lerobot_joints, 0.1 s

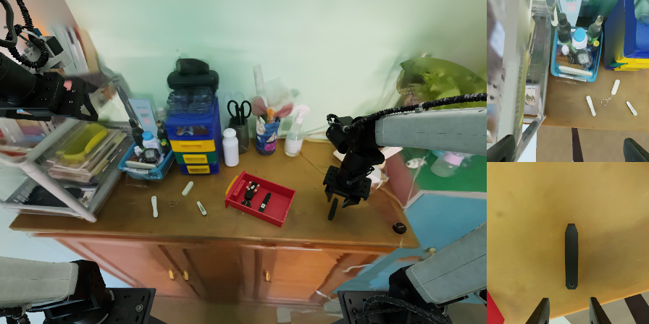R joints 14 91 56 -56 0 42, 247 -250 59, -2 0 -100, -48 -88 1, 34. L joints 13 76 98 -84 6 12, 273 354 320, 47 0 -88, -1 -100 0, 94. Camera -79 -4 555, 69 2 -72, 1 -100 -1
{"right_j1.pos": 13.7, "right_j2.pos": 91.2, "right_j3.pos": 55.6, "right_j4.pos": -55.7, "right_j5.pos": -0.1, "right_j6.pos": 42.5, "right_grip.pos": 36, "left_j1.pos": 12.8, "left_j2.pos": 76.3, "left_j3.pos": 98.0, "left_j4.pos": -84.0, "left_j5.pos": 6.2, "left_j6.pos": 11.6, "left_grip.pos": 100}

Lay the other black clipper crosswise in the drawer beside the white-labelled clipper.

{"right_j1.pos": 12.9, "right_j2.pos": 90.7, "right_j3.pos": 55.0, "right_j4.pos": -55.3, "right_j5.pos": -0.4, "right_j6.pos": 41.0, "right_grip.pos": 35, "left_j1.pos": 12.8, "left_j2.pos": 76.3, "left_j3.pos": 98.0, "left_j4.pos": -84.0, "left_j5.pos": 6.2, "left_j6.pos": 11.6, "left_grip.pos": 100}
